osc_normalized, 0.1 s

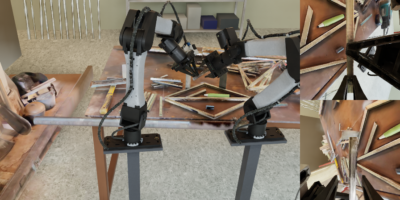R 271 -90 159, 64 41 -64, -45 -48 -76, 45. L 238 -43 161, -18 -66 -73, -52 -56 64, 11. Camera -933 259 710, 87 -8 -49, -10 -100 0

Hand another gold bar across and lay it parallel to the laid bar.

[-0.013, 0.000, -0.012, 0.010, 0.009, -0.012, 0.27, 0.000, 0.000, 0.000, 0.000, 0.000, 0.000, 1.00]
